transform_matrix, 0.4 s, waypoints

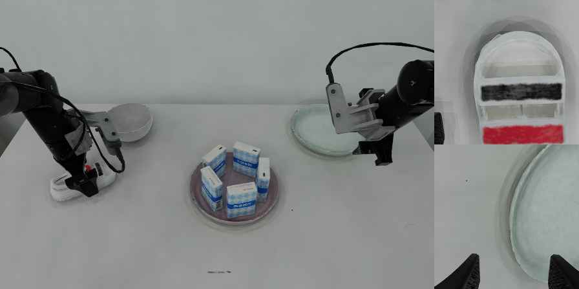R 469 -258 93, 43 3 -90, 90 5 43, 46. L 434 299 28, 5 -8 -100, -86 -50 0, 92. Camera 15 26 527, 71 0 -70, 0 -100 0
right matrix: -0.057 0.903 0.425 0.469 0.998 0.050 0.027 -0.258 0.003 0.426 -0.905 0.093; gripper: 0.046
left matrix: 0.500 -0.865 0.047 0.434 -0.861 -0.502 -0.077 0.299 0.090 -0.002 -0.996 0.028; gripper: 0.092

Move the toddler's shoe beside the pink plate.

right matrix: -0.060 0.900 0.432 0.469 0.998 0.053 0.026 -0.258 0.001 0.433 -0.902 0.093
left matrix: 0.503 -0.863 0.049 0.432 -0.860 -0.505 -0.079 0.296 0.093 -0.002 -0.996 0.027; gripper: 0.028
